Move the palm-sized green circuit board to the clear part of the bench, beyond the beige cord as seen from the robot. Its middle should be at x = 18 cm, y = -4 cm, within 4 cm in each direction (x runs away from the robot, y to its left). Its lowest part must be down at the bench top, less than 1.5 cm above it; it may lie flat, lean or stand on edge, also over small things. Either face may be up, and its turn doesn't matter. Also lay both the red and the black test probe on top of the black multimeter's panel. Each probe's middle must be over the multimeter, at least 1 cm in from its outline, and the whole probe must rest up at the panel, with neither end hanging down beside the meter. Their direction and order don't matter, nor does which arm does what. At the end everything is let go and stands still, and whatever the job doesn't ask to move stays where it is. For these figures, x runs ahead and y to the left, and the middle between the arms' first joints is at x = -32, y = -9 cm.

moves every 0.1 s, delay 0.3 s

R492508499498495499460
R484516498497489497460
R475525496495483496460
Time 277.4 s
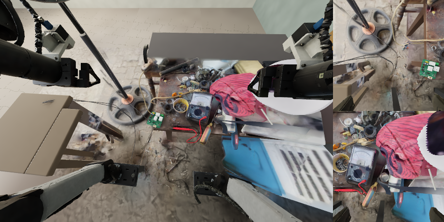C564 R570565299502587550600501495093 L433564310501590544600501496093

R470526494495478494462
R479514496498483495471
R480514497499482494490
R478517497498481494500
R480515496498484495500
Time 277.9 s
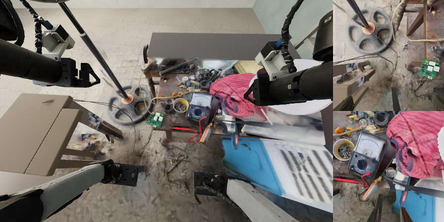C564 R560576297495591541599499514016 L433564310501590544600501496093

R479517496498482494500
R477519496498481494500
R481516496498484495500
R479518496497483495500
R478520497497481494500
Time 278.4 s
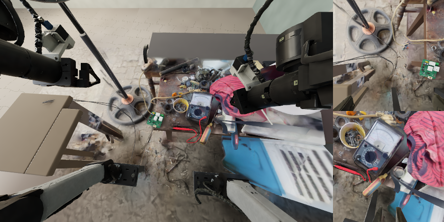C564 R551584296492593535594495535016 L433564310501590544600501496093

R481517497497484495500
R479520496496482495500
R478523498496481495500
R482521497496484496500
R479524497495482495500
